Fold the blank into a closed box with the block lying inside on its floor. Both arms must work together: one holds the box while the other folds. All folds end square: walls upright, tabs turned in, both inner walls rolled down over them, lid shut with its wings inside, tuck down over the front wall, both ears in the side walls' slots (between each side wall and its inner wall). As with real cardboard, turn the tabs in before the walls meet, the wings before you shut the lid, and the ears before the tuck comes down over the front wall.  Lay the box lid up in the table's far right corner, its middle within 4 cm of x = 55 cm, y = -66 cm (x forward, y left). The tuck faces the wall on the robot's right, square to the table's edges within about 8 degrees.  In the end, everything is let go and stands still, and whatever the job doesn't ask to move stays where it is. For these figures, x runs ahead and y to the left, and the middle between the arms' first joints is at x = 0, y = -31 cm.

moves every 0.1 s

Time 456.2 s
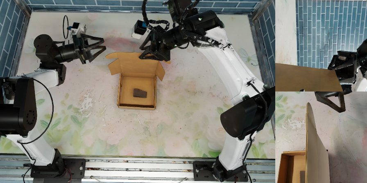C569 R503652346427568502506504600028 L472658359596499527497400504042

R500491498515499499483 L515496491505498500500
R501491499516500499475 L522495486508496500500
R501493499516500499484 L525490484511495500500
R502496499514500498500 L520484488513488499500
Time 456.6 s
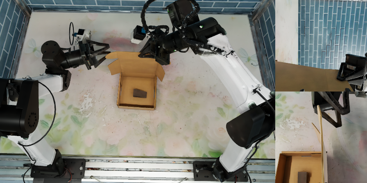C569 R503651344426567507505496600002 L477662355596499529497400505042

R503496501511500498500 L512480494512482498500
R503495501509500498500 L507482496511476498500
R504495501507500498500 L505482497509473497500
R504495501507501498498 L502482498509472497500
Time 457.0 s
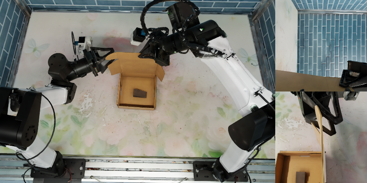C569 R502651343427567508505493600002 L481662352588498547496400503042

R504495501507501499498 L498482500509471497500
R504495501507501499498 L495482501509470497500
R503495501506501498498 L493482500508470497500
R503495501506500498498 L493482500508470497500
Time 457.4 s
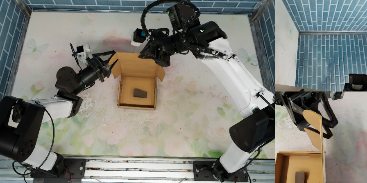C569 R503651343427568510505491599002 L482662350573497568495400500042

R503495501505500499498 L492481500508469497500
R502496501504500499498 L488482500508469496500
R501496501 L483482499507469496500
R500497502 L486482499507475496500
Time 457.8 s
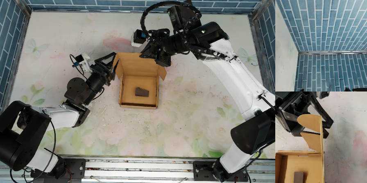C569 R504651343428569512505488599002 L482663350554495584495400498042

R499498501 L491481498507481497500
R499498501 L497481497507487498500
R499498501 L500484495506490498500
R499498501 L503486495505492498500
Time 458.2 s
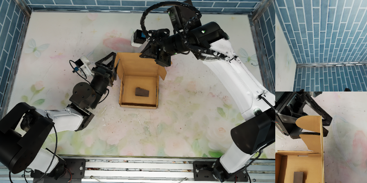C569 R504651343428569512505488599002 L482661349543493590494400495042

R499498501 L505487494505494498500
R499498501 L506489495504494499500
R499498501 L505490496504496499500
R499498501 L503490498504497499500
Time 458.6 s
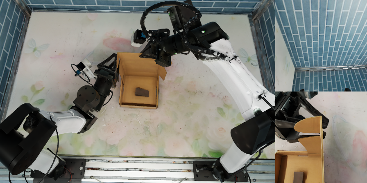C569 R504651343428569512505488599002 L483661348538492592494400494042

R499498501 L502490499504498499500
R499498501 L502490499504499499500
R499498500 L503489498504500499500
L503489498504500500500
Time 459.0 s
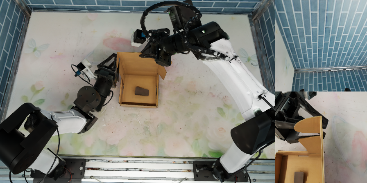C569 R503650344428568512505487599002 L483661348537491592494400493042

L503490499503500500500
L503491499
L502492500
L501494499
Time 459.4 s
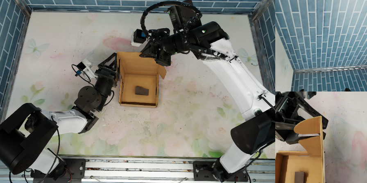C569 R503650344428568513505487599002 L483660348537490593494401491042

L500496499
L500496499
L499497499
L499498500
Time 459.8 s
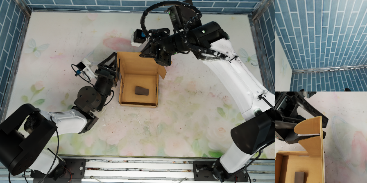C569 R503650344428568513505487599002 L483658348537489592494401490042

hold
hold
hold
R500500500500500501520 L491500500
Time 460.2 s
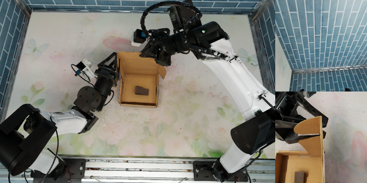C569 R503650344428568513505487599004 L483658348537488592494401490042

R500500500500500501520 L482499499
R500500499500500500537 L479497498501502502500
R502503498499500499523 L478500497501504504500
R510496495498500499516 L489503496503509511500
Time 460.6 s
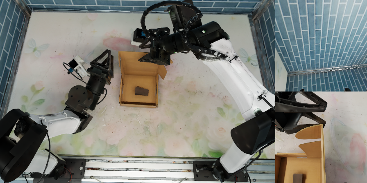C569 R503649344427567513505485599043 L477654348537484591493401486042

R518488492498500499505 L498504494505513516500
R525481492497501500505 L503504492507516520506
R529476494495502501500 L504506491508517522506
R532479497489505505500 L503507491508518523505
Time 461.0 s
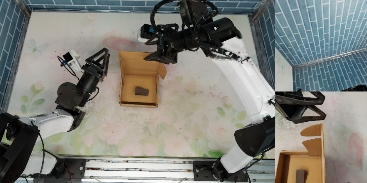C569 R508642343425565514506486599048 L476650347551481584506403475047

R532485498483507508500 L504508491509518523500
R534492499478508510500 L504508491509519523500
R533493500476509512500 L504505492509519523500
R529495502475509514500 L503501493510520523500
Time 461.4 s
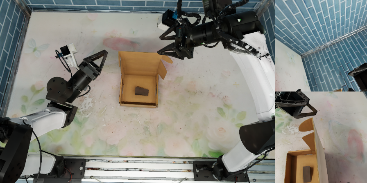C569 R519637345420558513516501599048 L474650346566485573520409463049

R525500504474509514500 L503499493511520522500
R519504505473508515500 L502501493511520522506
R515508507473509515500 L502505493510519522506
R512514509471509515500 L501505494509519522505
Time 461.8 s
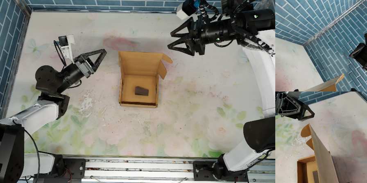C569 R526633346413547511524521595048 L474647346580490559530421447054

R512519511471509515500 L500504493509519522500
R512520513471510515500 L500505494509519522500
R513520514472510516500 L499507493509518521500
R513518514473510516500 L500510492508518521500
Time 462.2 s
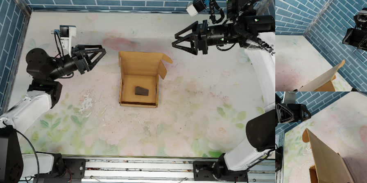C569 R529636348408538510527543586048 L474644346589499546534435432055

R513514513474510516500 L500512491507518521500
R513509513476510516496 L501510490507518521505
R512506511477510516500 L501510488507517521505
R511502510478510516500 L504512487505517520505
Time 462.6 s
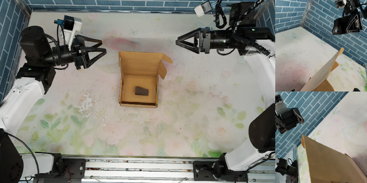C569 R533641352404525513527569567045 L475639345594513531533457416060

R510501510479511516500 L506516487503517520500
R508502509480511516500 L511520489502517521500
R508503508480511515500 L515521488501517521500
R506504507481511515500 L518520487501517521500
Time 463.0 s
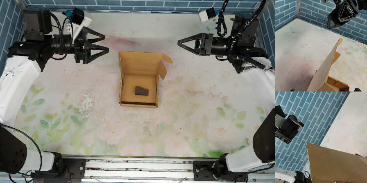C569 R535644352403513519521586547045 L478637346594528520527476407062

R505504506482512515500 L517520488502516522500
R504507504482513515500 L516520490502515522500
R503508505483514515500 L515521491502515522500
R503509506483515515500 L520525494501513521500
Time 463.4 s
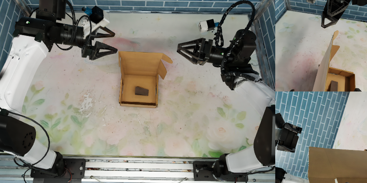C569 R535649350404505526511596526045 L485636346589544510515493401062

R503511507483516515500 L526528497500512520500
R502514507485515514500 L528532497498510518500
R501517508486514512500 L526532498498508516500
R503517510489512509500 L516529498496505513500
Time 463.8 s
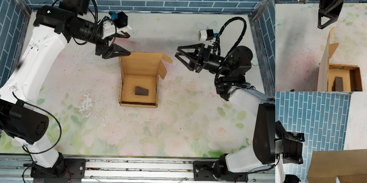C569 R534652349406498534502599511045 L496640345582556504503502400062

R503515510493510506500 L510528500496503511496
R503513510496508504500 L508527501496503509500
R503515508497507503500 L507527501496502508500
R503516508496506502500 L504524500495502506500
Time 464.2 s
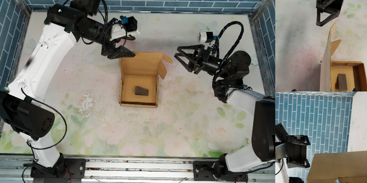C569 R534653349407495536498600510045 L499643346579561503500505400058

R503517508496506501500 L505521498495501506492
R503516508497506501500 L506519498495502505492
R503517508497506501500 L507519498495502505495
R502518508496506501500 L507520498495502505500
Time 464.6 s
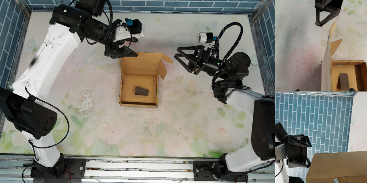C569 R534653349407494536498599510045 L501645346577564503498507400051

R502518508496506500500 L506521497495502505500
R502518508496506500500 L505519497495501505500
R503517508496506500500 L503517497494501504500
R503517508496506500500 L501515498494500503500
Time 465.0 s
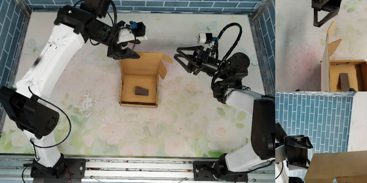C569 R534654348407494536498599510045 L503647346575566502496508400051

R503517508496506500500 L500515499494500503500
R503517508496506500500 L500515498493500503500
R503517508496506500500 L500515498493500503500
R503514508497505500500 L500513497494500502500
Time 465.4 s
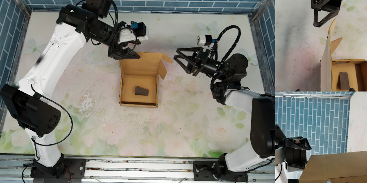C569 R534657349408495539498600506045 L503649346574567500496505400051

R502507506499504500500 L499509496495500502500
R502501503 L499503497
L500502497
hold
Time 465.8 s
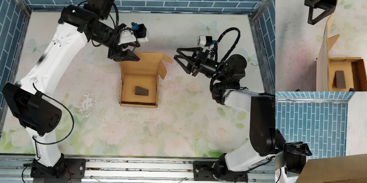C569 R535658351409496542498600506045 L503651345573568498496502400051

hold
hold
hold
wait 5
L500500501502500499483
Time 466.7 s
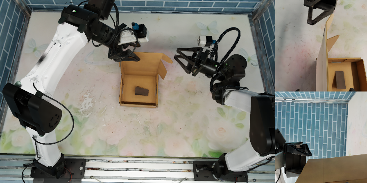C569 R535658351409496542498600506045 L503650345573568498496502400047

L500500502502500499483
L500500501503500500473
L500500500503500500482
R491499503501501500500 L499500498504500500474
